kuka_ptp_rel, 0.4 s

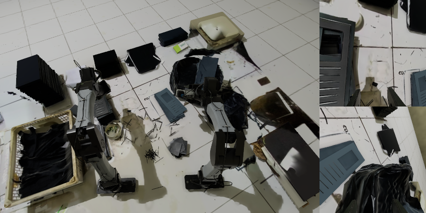R joints -4 94 69 -15 -34 -84, 456 -164 209, 67 52 -53, 67 -13 73, 45. L joints 10 108 101 -51 10 -23, 479 290 205, 54 -7 -84, 41 -85 34, 38. Camera -92 -11 987, 50 0 -87, -4 -100 -2

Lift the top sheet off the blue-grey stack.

R: PTP_REL {A1 -1.51, A2 -2.79, A3 -4.37, A4 5.50, A5 -1.52, A6 -5.57}
R: GRIP(53.3)
L: PTP_REL {A1 -3.43, A2 -6.69, A3 -6.90, A4 3.31, A5 3.15, A6 -7.40}
L: GRIP(37.7)
